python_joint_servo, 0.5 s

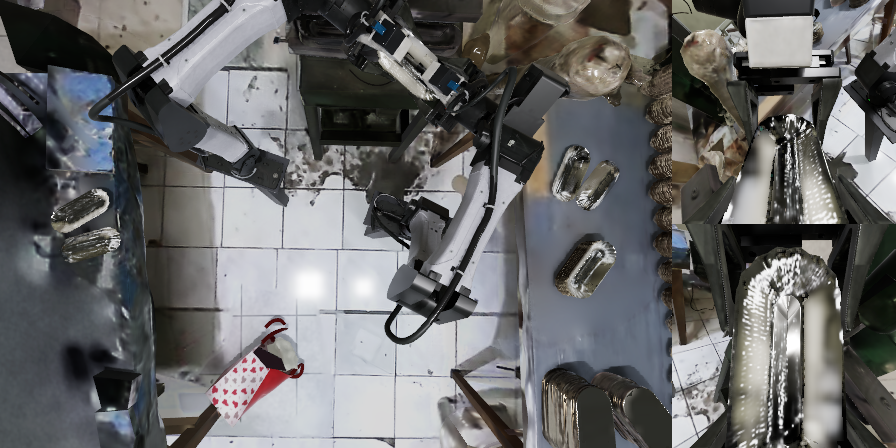R joints -7 51 55 -50 -60 -70, 220 -111 285, 46 81 -36, 85 -28 44, 66. L joints -31 81 87 -55 51 73, 218 -54 326, -5 -88 -48, -84 29 -45, 67. Camera -122 -42 860, 7 0 -100, 34 -94 3
right.servo_j([-0.128, 0.892, 0.951, -0.868, -1.045, -1.215])
right.gripper.move(0.066)
left.servo_j([-0.540, 1.412, 1.511, -0.967, 0.897, 1.277])
left.gripper.move(0.067)

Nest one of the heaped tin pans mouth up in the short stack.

right.servo_j([-0.128, 0.887, 0.947, -0.860, -1.044, -1.211])
right.gripper.move(0.026)
left.servo_j([-0.540, 1.412, 1.511, -0.967, 0.896, 1.281])
left.gripper.move(0.033)
